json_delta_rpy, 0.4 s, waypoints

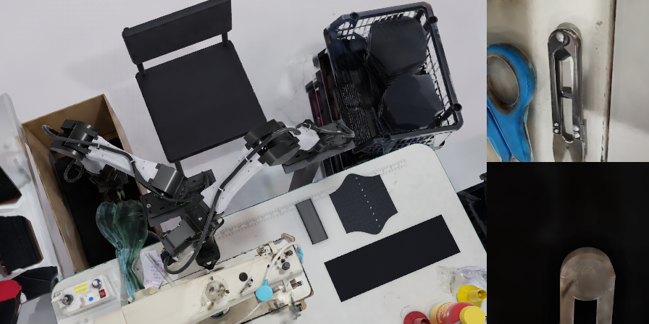R -215 -403 137, -8 1 -100, 0 100 1, 52. L 214 -198 535, 43 -8 -90, -90 0 -43, 33. Camera 449 -188 2189, -27 11 -96, 37 93 0

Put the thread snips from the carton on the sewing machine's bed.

{"right": {"position": {"x": 0.8, "y": 0.8, "z": -0.1}, "grip": 0.13}, "left": {"position": {"x": 0.7, "y": 0.6, "z": 0.4}, "rotation": {"roll": 0.1, "pitch": -0.3, "yaw": 0.0}, "grip": 0.38}}
